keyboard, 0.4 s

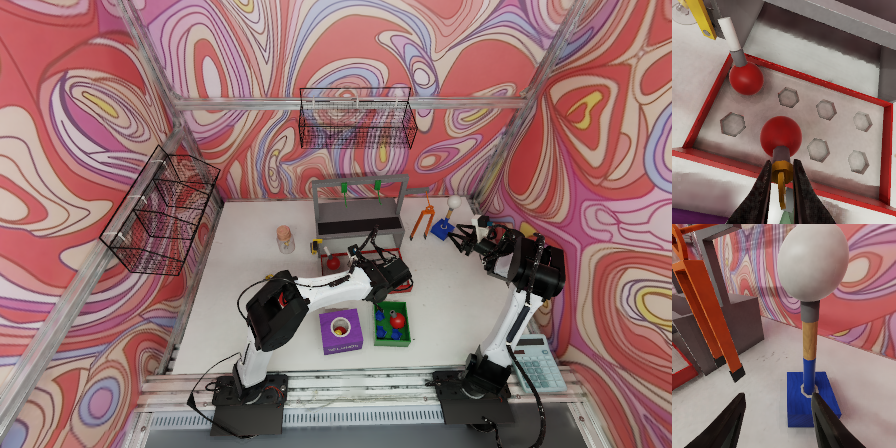R 438 799 633, -68 10 73, 73 6 68, 55. L 73 786 435, -14 76 64, 92 -13 36, 19. Camera 891, 0 77 64, 100 1 0

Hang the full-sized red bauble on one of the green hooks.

L> f1 x2
